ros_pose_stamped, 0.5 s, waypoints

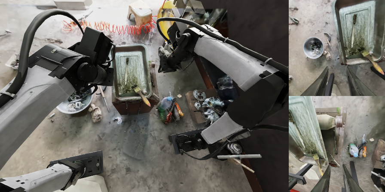R 383 -174 127, 13 22 -97, -2 -97 -22, 26. L 345 111 187, 43 -4 -90, -23 -97 -7, 41. Camera 98 27 598, 32 -16 -94, -19 -98 10
right_pose: {position: {x: 0.3829, y: -0.1736, z: 0.1271}, orientation: {x: -0.991, y: 0.019, z: -0.065, w: 0.112}}
right_gripper: {position: 0.0259}
left_pose: {position: {x: 0.3451, y: 0.1113, z: 0.1873}, orientation: {x: -0.968, y: 0.118, z: -0.220, w: 0.008}}
left_gripper: {position: 0.0408}

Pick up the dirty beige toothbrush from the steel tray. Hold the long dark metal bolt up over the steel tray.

right_pose: {position: {x: 0.3708, y: -0.1665, z: 0.0928}, orientation: {x: -0.989, y: -0.011, z: -0.055, w: 0.136}}
right_gripper: {position: 0.0215}
left_pose: {position: {x: 0.3711, y: 0.0606, z: 0.1645}, orientation: {x: -0.963, y: 0.119, z: -0.243, w: 0.003}}
left_gripper: {position: 0.0332}
